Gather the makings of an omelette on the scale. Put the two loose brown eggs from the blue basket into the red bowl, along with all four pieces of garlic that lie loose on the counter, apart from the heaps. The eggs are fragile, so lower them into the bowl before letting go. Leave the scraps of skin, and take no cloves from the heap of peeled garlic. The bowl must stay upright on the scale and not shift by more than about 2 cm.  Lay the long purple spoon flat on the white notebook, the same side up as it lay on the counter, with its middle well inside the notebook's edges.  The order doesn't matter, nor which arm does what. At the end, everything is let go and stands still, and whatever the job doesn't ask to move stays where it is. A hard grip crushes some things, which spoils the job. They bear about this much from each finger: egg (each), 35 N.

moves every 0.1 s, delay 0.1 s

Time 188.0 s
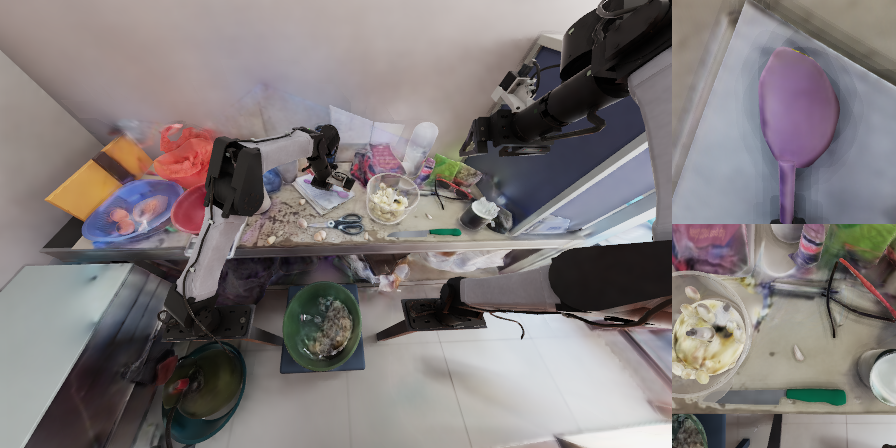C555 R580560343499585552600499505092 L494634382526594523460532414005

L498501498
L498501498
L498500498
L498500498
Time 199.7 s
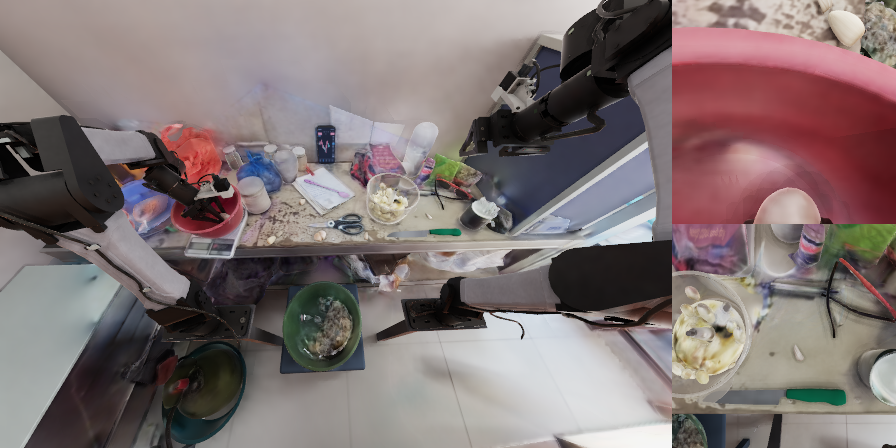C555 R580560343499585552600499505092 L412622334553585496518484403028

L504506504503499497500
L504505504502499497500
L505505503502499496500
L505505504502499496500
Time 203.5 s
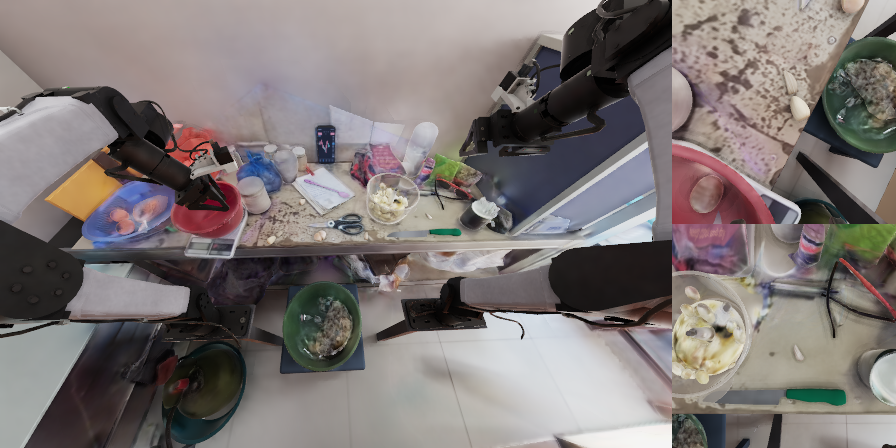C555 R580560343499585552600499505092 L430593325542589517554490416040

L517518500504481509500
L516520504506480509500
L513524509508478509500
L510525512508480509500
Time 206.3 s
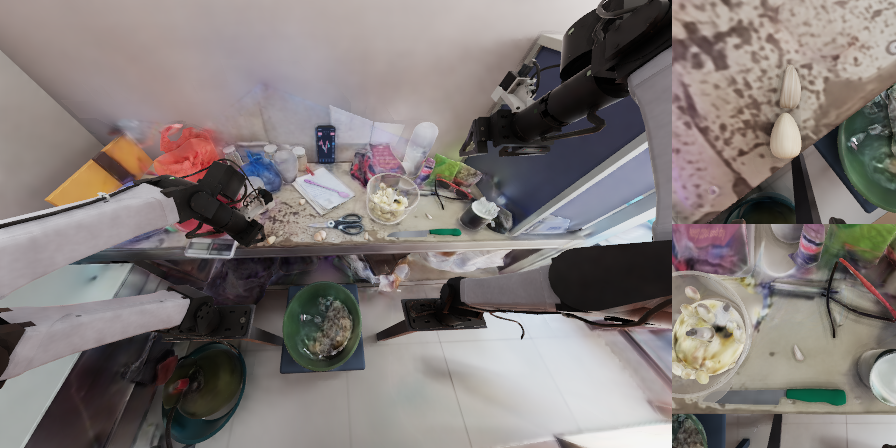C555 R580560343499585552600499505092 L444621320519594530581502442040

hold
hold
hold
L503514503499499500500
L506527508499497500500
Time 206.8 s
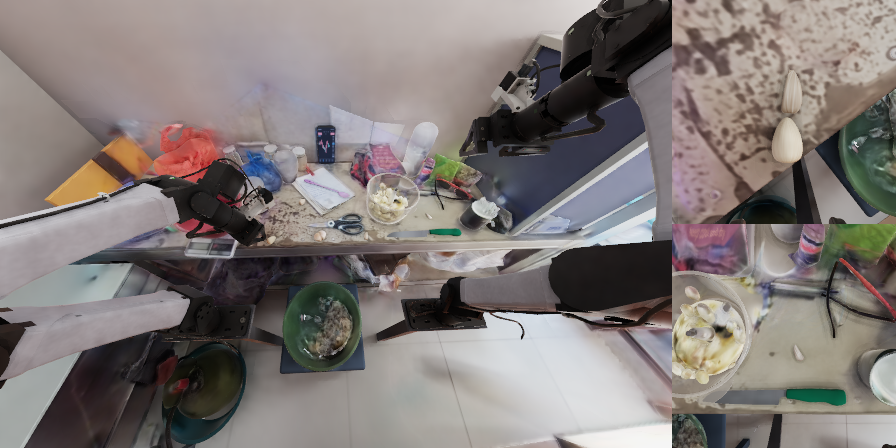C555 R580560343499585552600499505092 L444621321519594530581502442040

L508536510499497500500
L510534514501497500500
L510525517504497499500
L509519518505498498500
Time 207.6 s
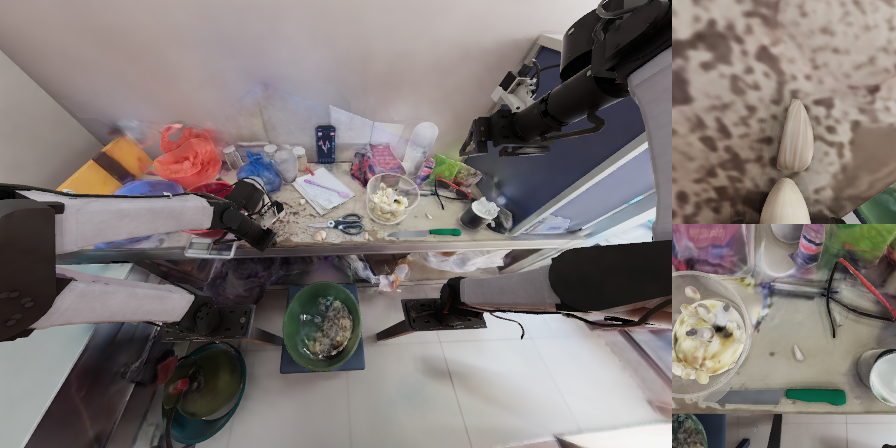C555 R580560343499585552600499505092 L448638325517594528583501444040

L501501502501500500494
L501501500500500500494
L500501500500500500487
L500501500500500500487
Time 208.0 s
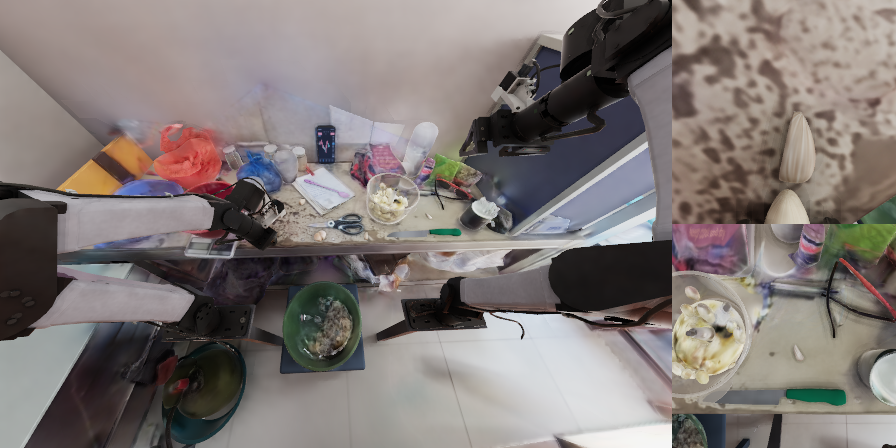C555 R580560343499585552600499505092 L448638326518594530583502444032

L500501499500500500487
L500501499500500500487
L500501499499500500489
L500501499499500500490
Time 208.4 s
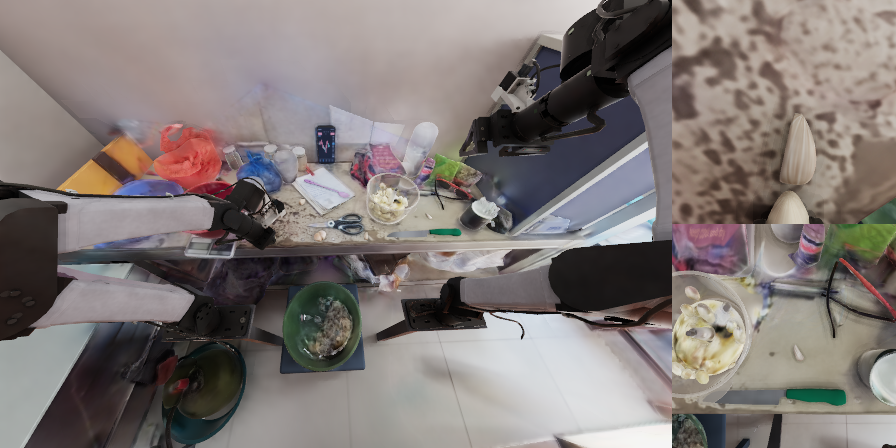C555 R580560343499585552600499505092 L448638326518594530583502444020

L500501499499500500494
L500501499499500500494
L499489497500499500494
L498477496500499500504
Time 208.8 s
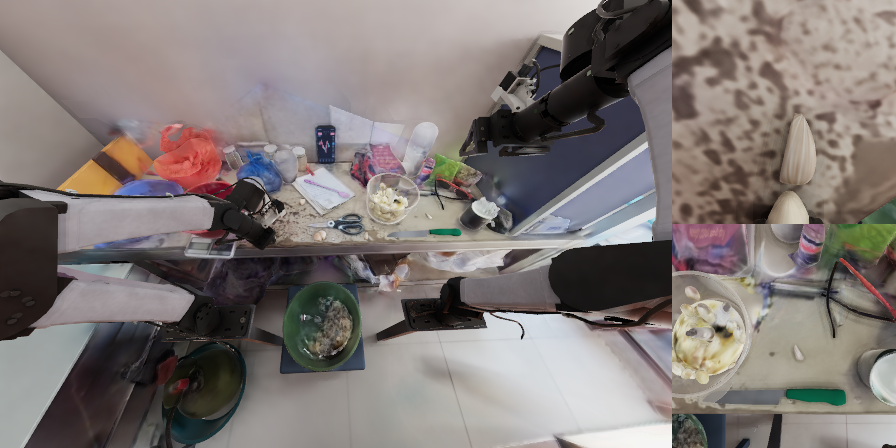C555 R580560343499585552600499505092 L448638326518594530583502444020

L495456498501499499500
L493435503503499498500
L490421511505499497500
L485421511504499498500
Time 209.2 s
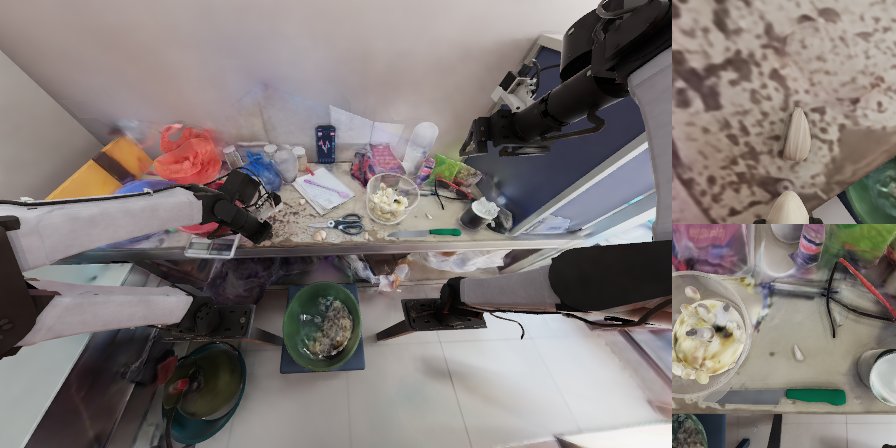C555 R580560343499585552600499505092 L447627327518593533584503446020

L478429508501500498500
L476435507500501497500
L471446507500502497500
L470456508500504497500
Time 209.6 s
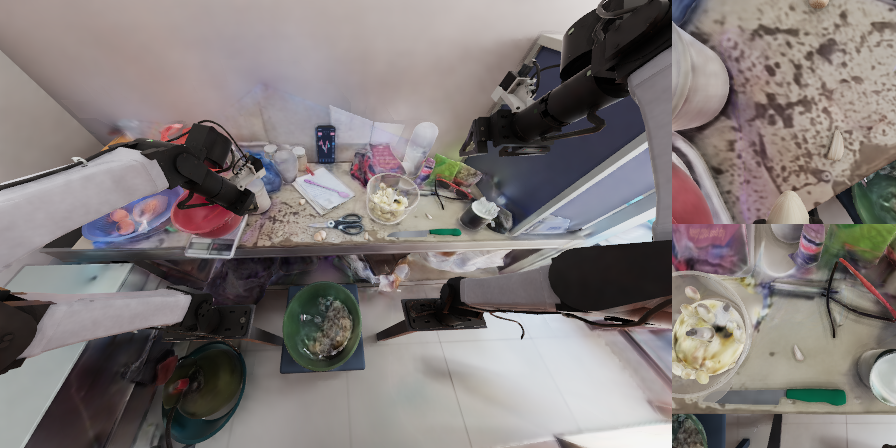C555 R580560343499585552600499505092 L438602336517589542588505453020

L468475507499505497500
L467487508500506496500
L479492504500507496500
L481498506502507496500
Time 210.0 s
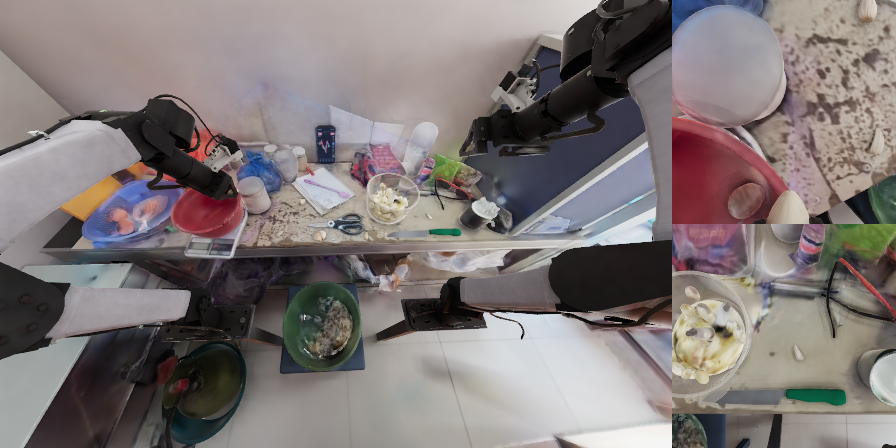C555 R580560343499585552600499505092 L425599340517590541589503455020

L481502510505507496500
L480502511506506496500
L481512514507505496500
L486522514507506496500
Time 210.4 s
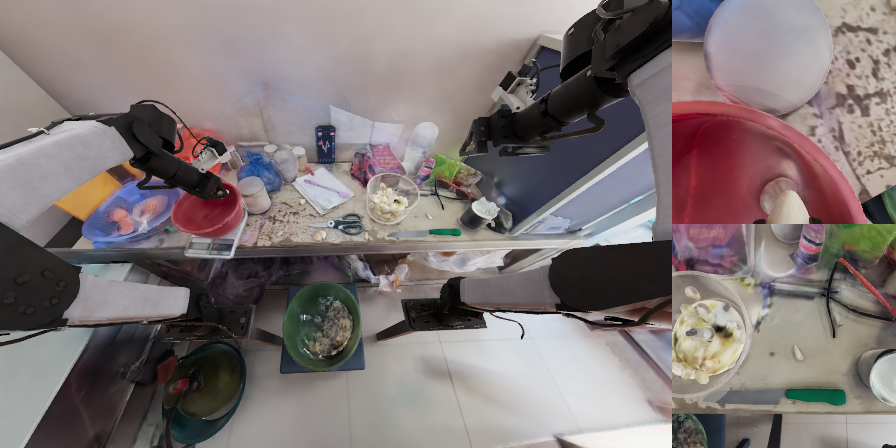C555 R580560343499585552600499505092 L418601342519589541589502455020

L485529515507505496500
L487531517508505497500
L490527518509504497500
L493522518510504498500
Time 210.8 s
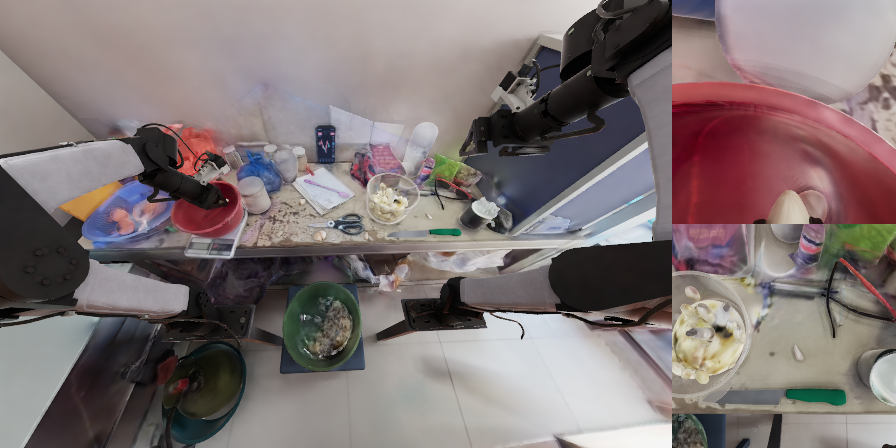C555 R580560343499585552600499505092 L413614343521589540589500455020

L495516517510504498500
L497505515509504498500
L499503513508504498500
L501503511507503498500
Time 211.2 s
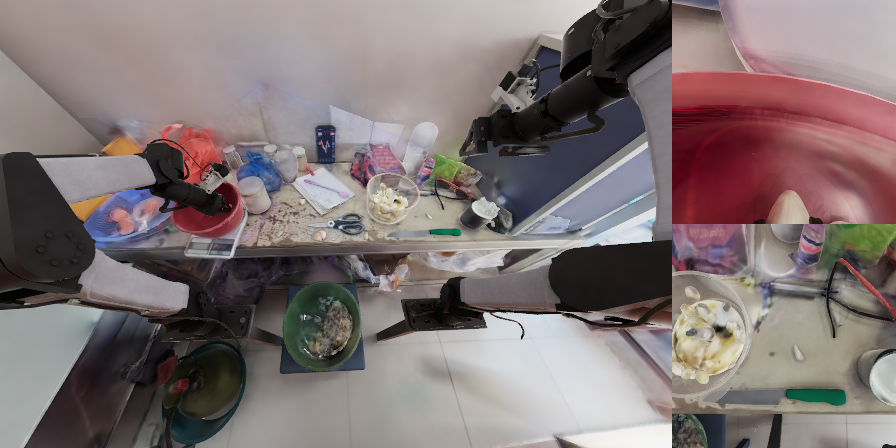C555 R580560343499585552600499505092 L411622346522587544589501454020

L502507508505503498500
L502507506504503498500
L502504507505503498500
L502503507505503498500
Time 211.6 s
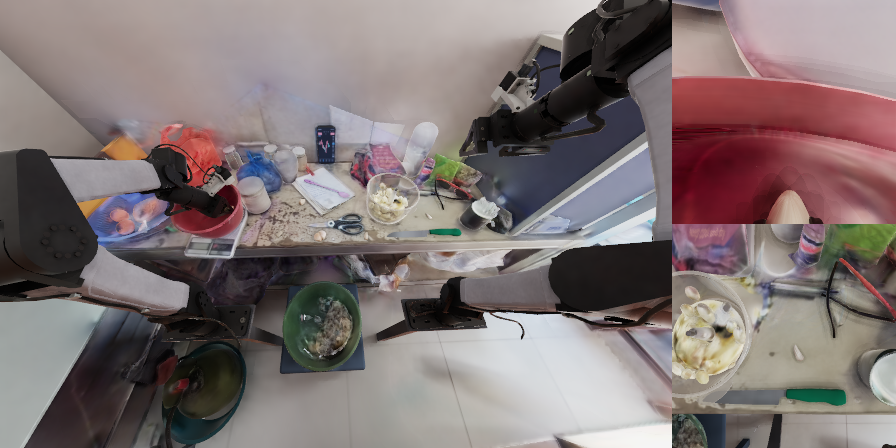C555 R580560343499585552600499505092 L411625347522587544589502454020

L503503506504503498500
L503503506504503498500
L503501505504503498500
L503498505504503497500
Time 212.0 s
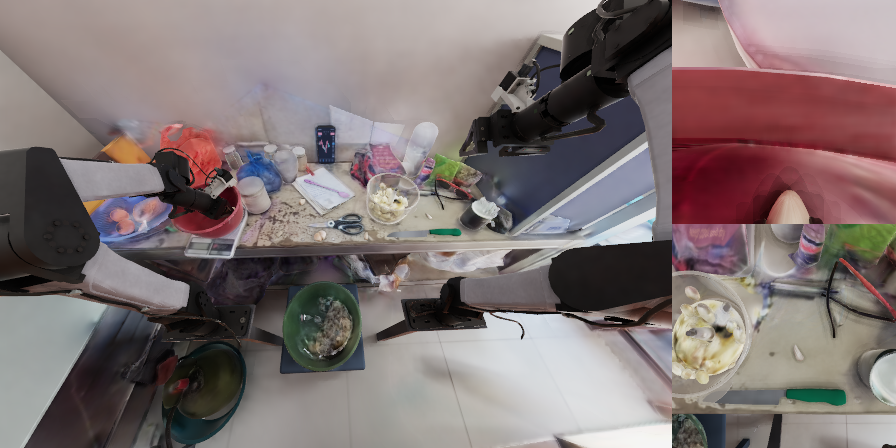C555 R580560343499585552600499505092 L411628347521587545589502454020

L503496505504503497500
L504496504503503497500
L503495503503503498500
L503496503503503498500
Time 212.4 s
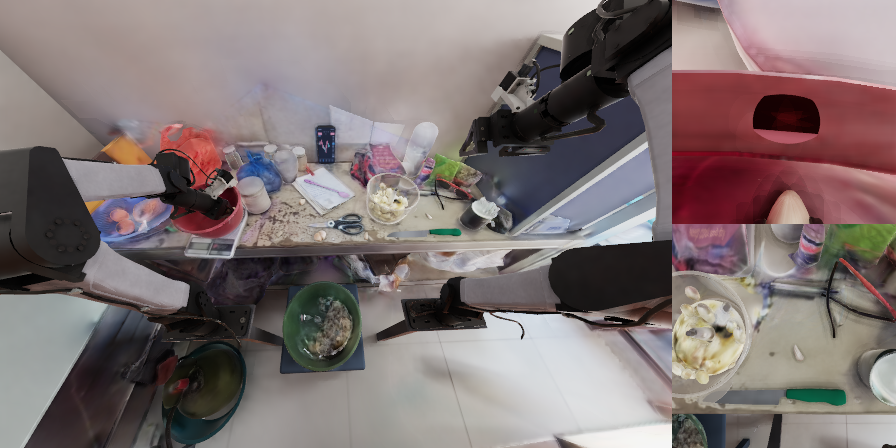C555 R580560343499585552600499505092 L411629348522586546588503453020

L503496503503503498500
L502496502502502498500
L500497501
L499498501
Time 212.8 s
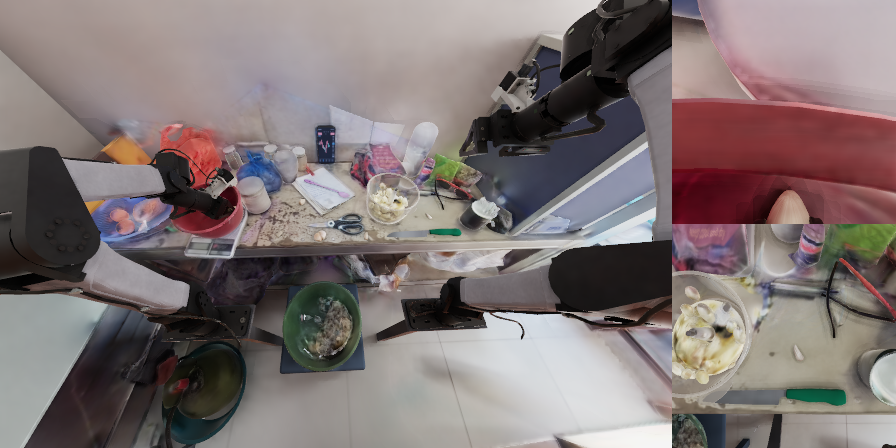C555 R580560343499585552600499505092 L412628348525585547587502451020

hold
hold
hold
L499498501500499501514
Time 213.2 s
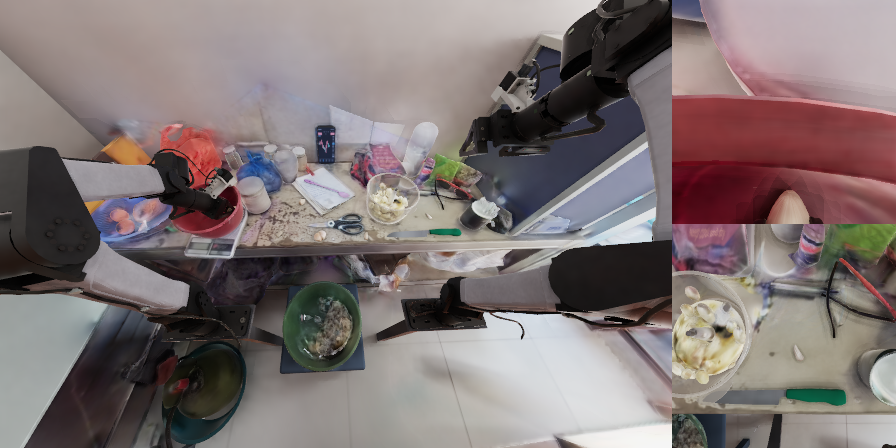C555 R580560343499585552600499505092 L412628348525584547587501451020

L499497501500499501511
L498483499500498501506
L497468497
L499447494499495501500
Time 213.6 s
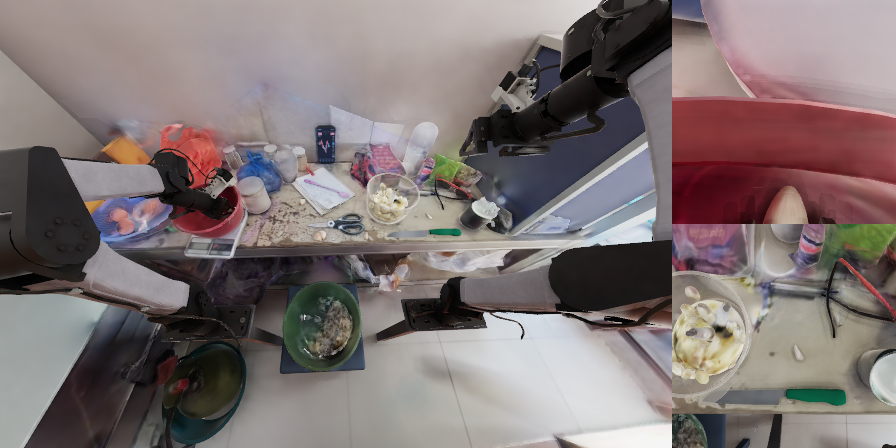C555 R580560343499585552600499505092 L412626349525585547587501451030

L501431491499493501500
L508430488497490501500
L515438485494489501500
L524458484491488501500
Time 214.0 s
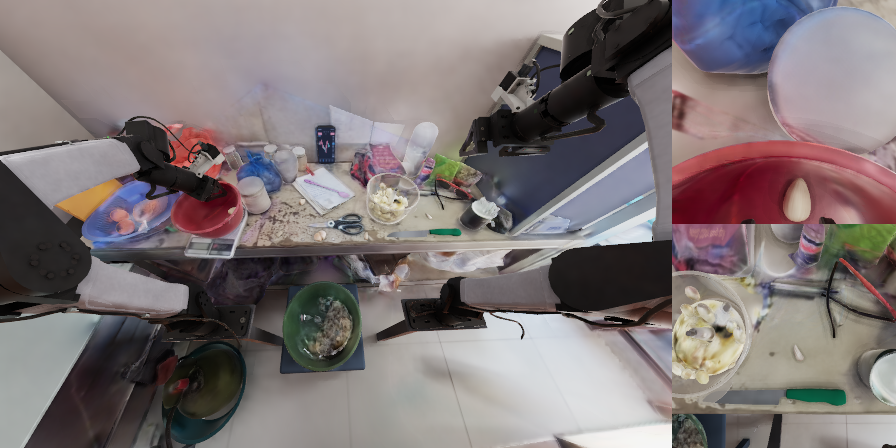C555 R580560343499585552600499505092 L412606351522582553589505455030

L529471485490488500500
L533484488491486501500
L534490493493485502500
L526492496496486503500
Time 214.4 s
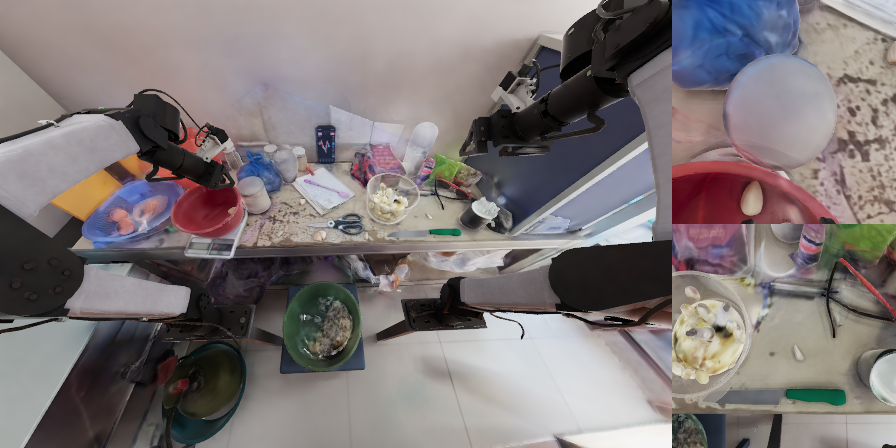C555 R580560343499585552600499505092 L424597350521585548591501458030

L523496500498485503511
L524500504499484503511
L530504508499484503507
L533509512500484503500
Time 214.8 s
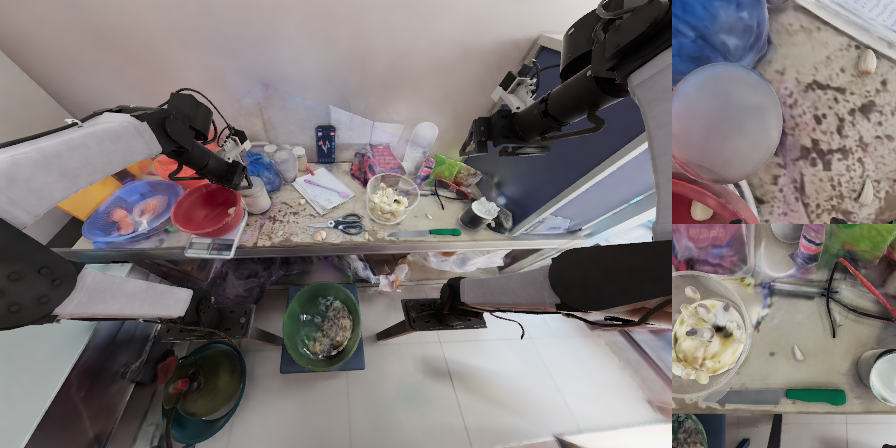C555 R580560343499585552600499505092 L436598349517588545593500464041

L530513517501483503500
L529513519503483503500
L517505518505485503500
L518505519505486502500
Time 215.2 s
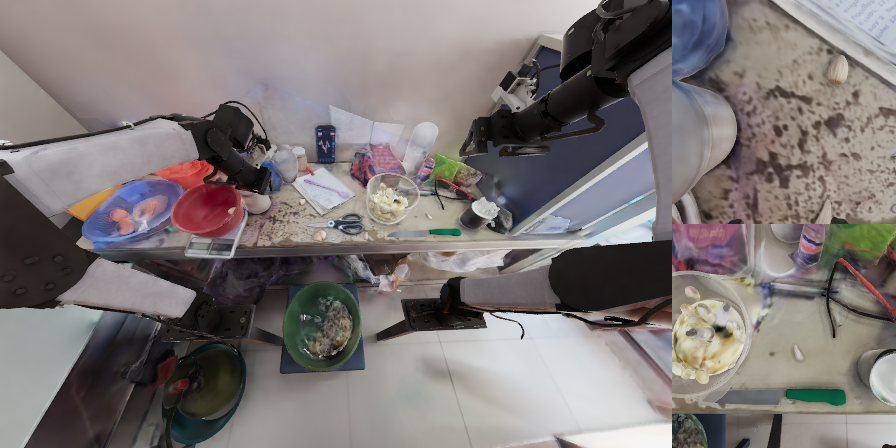C555 R580560343499585552600499505092 L448605351513590541596500471041

L521507520506486502500
L529512521505486502500
L531517521505488502500
L526516522506488502500
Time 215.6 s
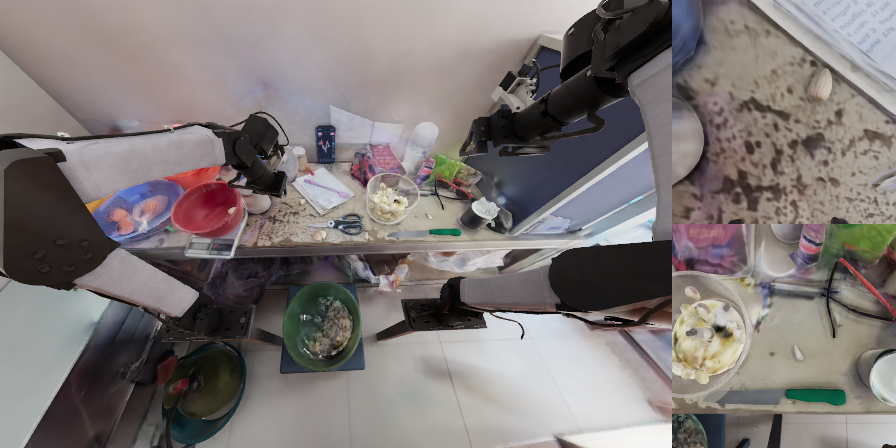C555 R580560343499585552600499505092 L457611353509591540597500478041

L519512522507488502500
L516507521507489502500
L510500519507491501500
L507499518507492501500
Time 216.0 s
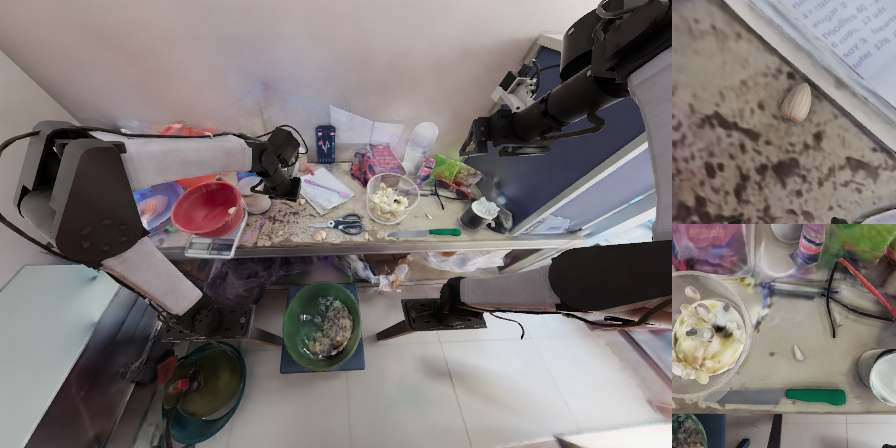C555 R580560343499585552600499505092 L464618356506592540599501483041

L504501516507493502500
L504503515506494502500
L504504514506495502500
L504502513506495502500
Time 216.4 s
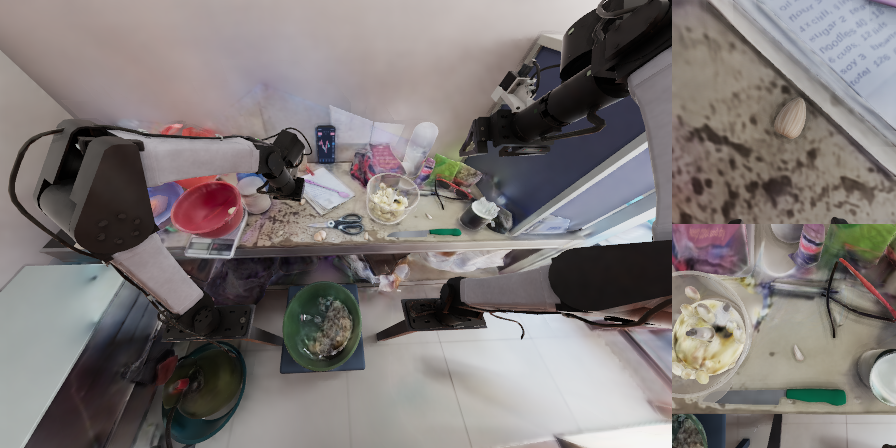C555 R580560343499585552600499505092 L466621359505591541599501486041

L504501513506496502500
L503502512506496503500
L503503512505496503500
L502500511505496503500
